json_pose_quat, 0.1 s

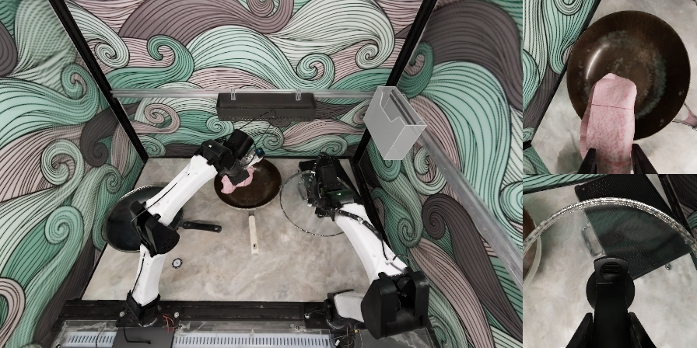R 344 -280 207, 61 -13 -78, -23 -97 -2, 31. L 420 24 255, 53 -7 -85, -73 -54 -41, 29. Camera -128 -71 880, 65 1 -76, 1 -100 -1
{"right": {"position": [0.344, -0.280, 0.207], "rotation": [0.031, 0.937, -0.110, 0.331], "gripper": 0.031}, "left": {"position": [0.420, 0.024, 0.255], "rotation": [0.101, -0.840, 0.468, -0.257], "gripper": 0.029}}

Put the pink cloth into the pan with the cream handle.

{"right": {"position": [0.305, -0.275, 0.206], "rotation": [0.060, 0.931, -0.167, 0.319], "gripper": 0.000}, "left": {"position": [0.447, 0.047, 0.269], "rotation": [0.101, -0.849, 0.433, -0.286], "gripper": 0.000}}
